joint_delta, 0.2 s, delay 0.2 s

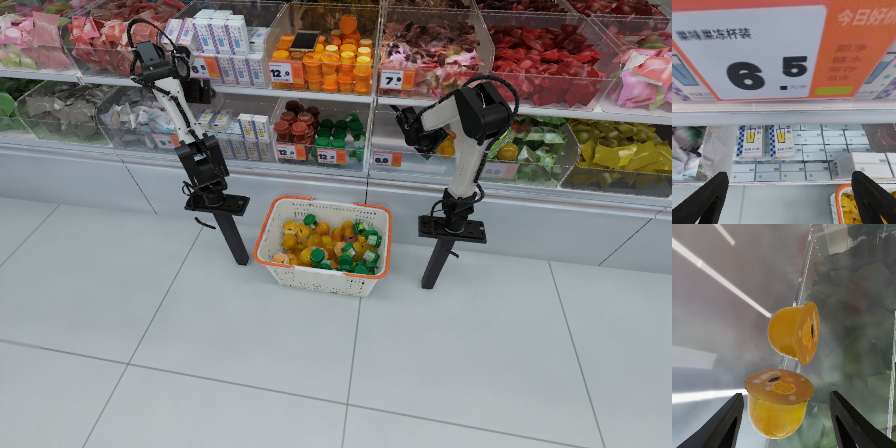R joints 32 93 46 -23 57 -14, 329 -359 472, 60 -61 -51, 24 -47 85, 68. L joints 41 40 65 -67 34 26, 192 442 686, 83 -2 -55, -2 -100 1, 94. Camera -677 -130 1198, 62 10 -78, 15 -99 -1

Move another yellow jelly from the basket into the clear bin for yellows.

R598515539490594443499
